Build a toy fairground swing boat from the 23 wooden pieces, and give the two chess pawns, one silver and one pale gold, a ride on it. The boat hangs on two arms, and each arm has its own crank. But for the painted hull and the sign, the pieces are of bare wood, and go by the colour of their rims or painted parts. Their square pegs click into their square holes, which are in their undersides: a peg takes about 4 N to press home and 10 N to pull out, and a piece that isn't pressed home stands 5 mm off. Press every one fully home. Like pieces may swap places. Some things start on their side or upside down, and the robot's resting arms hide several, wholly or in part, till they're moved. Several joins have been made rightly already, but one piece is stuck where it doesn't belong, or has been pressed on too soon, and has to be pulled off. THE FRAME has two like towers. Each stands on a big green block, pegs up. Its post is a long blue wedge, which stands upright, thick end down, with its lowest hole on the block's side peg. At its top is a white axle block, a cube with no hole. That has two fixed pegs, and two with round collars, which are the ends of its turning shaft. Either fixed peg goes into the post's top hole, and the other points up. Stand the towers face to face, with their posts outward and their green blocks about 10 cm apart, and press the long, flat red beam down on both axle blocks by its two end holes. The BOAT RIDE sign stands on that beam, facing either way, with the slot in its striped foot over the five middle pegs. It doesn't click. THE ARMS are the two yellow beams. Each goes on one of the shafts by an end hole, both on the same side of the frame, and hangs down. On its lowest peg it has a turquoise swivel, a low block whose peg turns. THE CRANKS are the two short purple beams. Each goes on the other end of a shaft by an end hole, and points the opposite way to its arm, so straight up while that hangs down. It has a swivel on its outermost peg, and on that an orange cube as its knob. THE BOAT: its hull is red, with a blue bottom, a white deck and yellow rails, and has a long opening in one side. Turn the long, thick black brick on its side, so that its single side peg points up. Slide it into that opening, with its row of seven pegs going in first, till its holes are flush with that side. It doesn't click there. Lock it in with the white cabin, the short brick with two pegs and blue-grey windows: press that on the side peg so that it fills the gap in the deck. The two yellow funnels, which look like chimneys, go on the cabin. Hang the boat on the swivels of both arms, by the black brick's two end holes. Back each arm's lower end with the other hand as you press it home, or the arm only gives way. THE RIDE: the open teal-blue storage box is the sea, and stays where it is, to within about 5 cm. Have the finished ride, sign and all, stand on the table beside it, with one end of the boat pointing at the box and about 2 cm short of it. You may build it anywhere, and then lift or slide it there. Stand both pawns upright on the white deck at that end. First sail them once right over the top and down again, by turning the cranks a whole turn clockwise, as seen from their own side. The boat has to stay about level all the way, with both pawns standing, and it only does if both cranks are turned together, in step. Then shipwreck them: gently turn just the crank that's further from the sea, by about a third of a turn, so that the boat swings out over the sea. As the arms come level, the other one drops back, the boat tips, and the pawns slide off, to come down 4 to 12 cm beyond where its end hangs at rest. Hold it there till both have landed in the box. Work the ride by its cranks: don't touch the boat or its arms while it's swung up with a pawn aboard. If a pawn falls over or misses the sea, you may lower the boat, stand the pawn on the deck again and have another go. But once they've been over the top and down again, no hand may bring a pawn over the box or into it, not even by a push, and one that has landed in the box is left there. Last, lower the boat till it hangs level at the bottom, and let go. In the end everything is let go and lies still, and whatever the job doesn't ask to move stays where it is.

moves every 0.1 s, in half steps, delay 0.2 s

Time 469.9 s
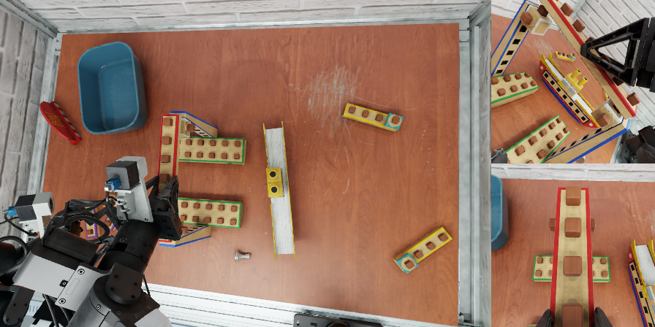C579 R449614257504566575600500495031 L420619238587522545547436440093

hold
hold
hold
hold
hold
hold
R500502502
hold
hold
R500500502500500500490
R500502502
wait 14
R500504500
R500504500498500500490
R500504500
R500506500496500500490
R498506498
R498506498
R498506498494498500490
R498508498494498500490
R498508498492498501490
R498508498492498501490
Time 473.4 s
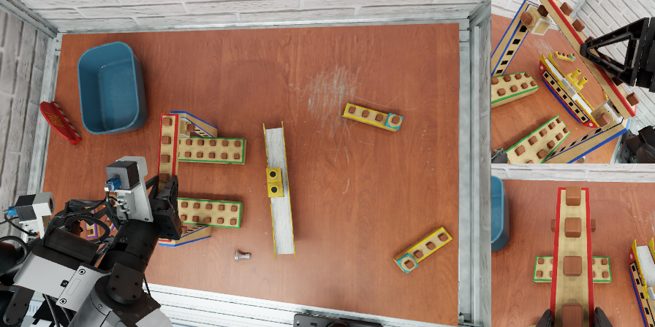C579 R449614257503565576600501495031 L420619238587522545547436440093

R498508498492498501490
R498508498492500499490
R498508498490500499490
R498508498492500499490
R498510498494500498490
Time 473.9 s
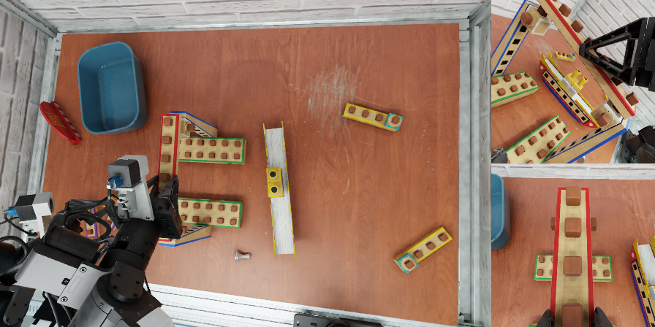C579 R449614257502567575600502495031 L420619238587522545547436440093

R498512500494500498490
R498512498494500498490
R498512500494500496490
R498512498494500496490
R498512500494500496490
R496512500494500498490
R496512500
R496510500
R496510500
R496510500
R498510500
R498510500
R498510500
